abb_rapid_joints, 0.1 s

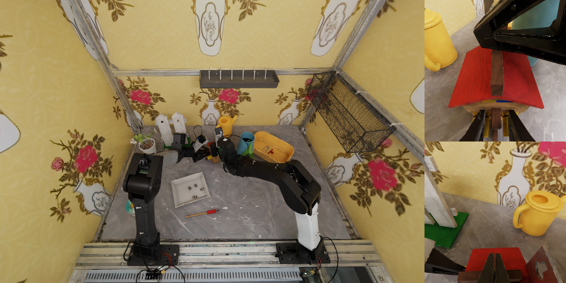R joints 41 120 80 20 21 8, 488 41 154, 90 30 -32, 32 -95 0, 0. L joints -10 121 74 4 52 36, 468 88 85, 31 -85 -42, -94 -34 0, 25. Camera -59 61 802, 64 0 -77, -1 -100 -1
T_ROB_R: MoveAbsJ [41.4,120.3,80.0,20.1,21.5,7.9], vmax, fine, tool0;
T_ROB_R: g_MoveTo 0.0;
T_ROB_L: MoveAbsJ [-10.0,121.3,74.2,4.1,51.8,36.3], vmax, fine, tool0;
T_ROB_L: g_MoveTo 25.0;

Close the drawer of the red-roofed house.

T_ROB_R: MoveAbsJ [41.5,121.2,79.4,16.0,21.2,7.8], vmax, fine, tool0;
T_ROB_L: MoveAbsJ [-11.4,121.6,75.1,5.0,52.1,35.9], vmax, fine, tool0;
T_ROB_L: g_MoveTo 23.7;
